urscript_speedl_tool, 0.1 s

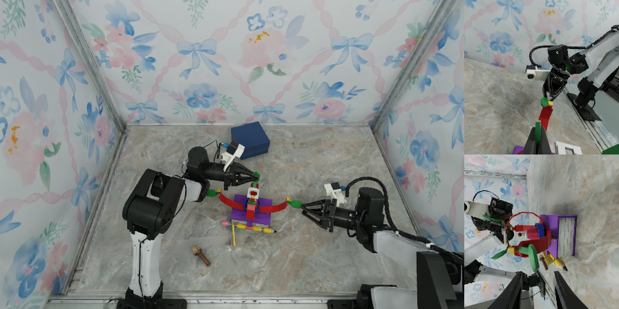R 228 764 384, -89 27 38, 26 96 -6, 32. L 69 703 467, 98 -3 -18, -18 -34 -92, 4. Camera 881, 0 78 62, 100 0 0

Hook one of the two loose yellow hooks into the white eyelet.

speedl(in_tool([0.006, -0.007, 0.022, 0.00, 0.03, 0.00]), a=5) # right
rq_move(162) # right
speedl(in_tool([0.000, 0.000, 0.000, 0.00, 0.00, 0.00]), a=5) # left
rq_move(255) # left
